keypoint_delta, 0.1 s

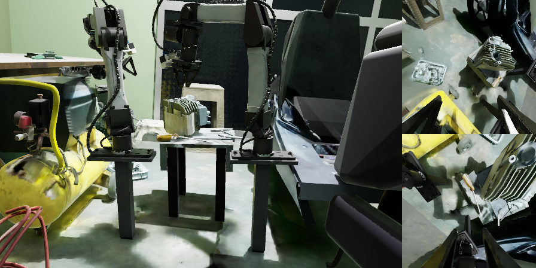R -60 103 1131, -14 99 9, 50 0 87, 44. L -304 80 1315, 57 76 32, 68 -22 -70, 92. Camera 328, 0 25 97, 100 0 0

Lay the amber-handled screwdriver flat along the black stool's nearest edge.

R503491499489496514486496505 L494491493494511506481500509
